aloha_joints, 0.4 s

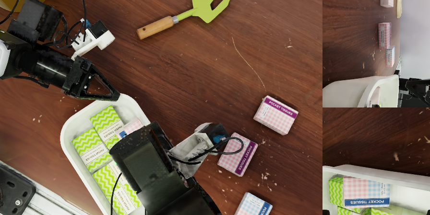R joints 62 94 69 -41 12 86, 206 21 117, 35 25 -90, -38 -84 -38, 82. L joints 2 95 36 -13 71 -13, 262 155 75, 12 -94 -32, -3 -33 94, 4. Camera 157 -6 760, 18 10 -98, 49 -87 0
[0.033, 1.660, 0.623, -0.235, 1.233, -0.223, 0.04, 1.082, 1.633, 1.199, -0.715, 0.202, 1.507, 0.84]

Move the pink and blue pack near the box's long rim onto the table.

[0.037, 1.665, 0.621, -0.243, 1.182, -0.224, 0.04, 1.127, 1.630, 1.177, -0.659, 0.220, 1.582, 0.84]
